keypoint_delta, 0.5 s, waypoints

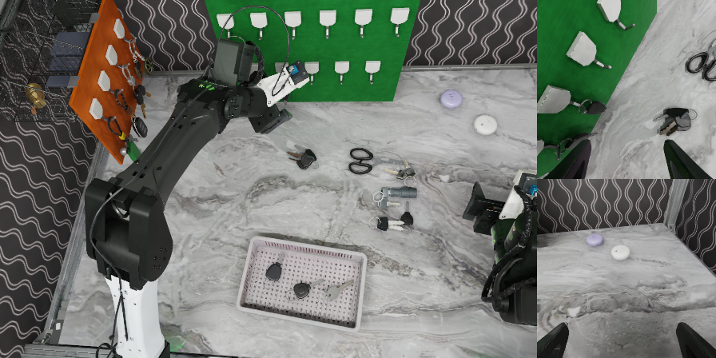R 366 781 343, 22 33 92, 97 4 -25, 90. L -56 699 530, 47 74 48, 42 29 -86, 63. Camera 868, -10 89 45, 99 11 0

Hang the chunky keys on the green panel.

R500500500 L544576519453519379542549409
